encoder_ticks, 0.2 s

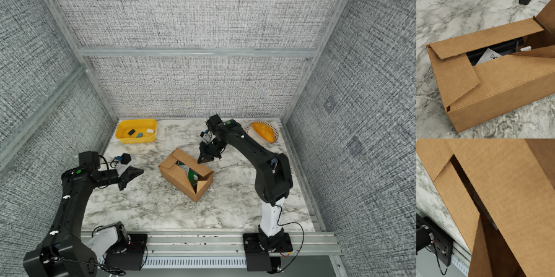R joints 29 109 98 -67 -38 19, 302 -18 185, -15 61 -78, 20 -75 -63, 0. L joints 19 59 47 -56 60 66, 230 225 216, 45 -77 -46, -87 -50 -1, 0. Camera -125 -52 873, 63 -1 -78, 0 -100 0
2376,3289,3164,1288,1621,2261,0,2259,2719,2581,1411,2733,2794,0

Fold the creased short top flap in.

2378,3242,3199,1139,1702,2154,0,2261,2719,2579,1408,2732,2796,0
